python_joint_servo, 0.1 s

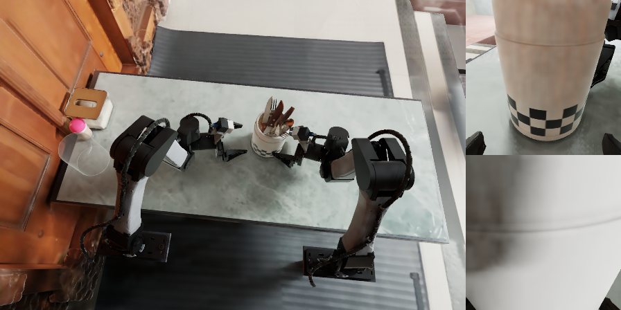R joints 6 125 41 59 -66 -22, 367 -119 43, 28 95 -17, 96 -28 -2, 93. L joints -23 129 46 71 54 8, 361 13 61, 23 -97 -12, -97 -23 2, 93. Camera -33 17 897, 37 2 -93, 9 -100 1
right.servo_j([0.100, 2.183, 0.711, 1.038, -1.151, -0.379])
right.gripper.move(0.093)
left.servo_j([-0.393, 2.251, 0.809, 1.238, 0.935, 0.144])
left.gripper.move(0.093)

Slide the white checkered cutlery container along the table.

right.servo_j([0.083, 2.160, 0.696, 1.062, -1.170, -0.351])
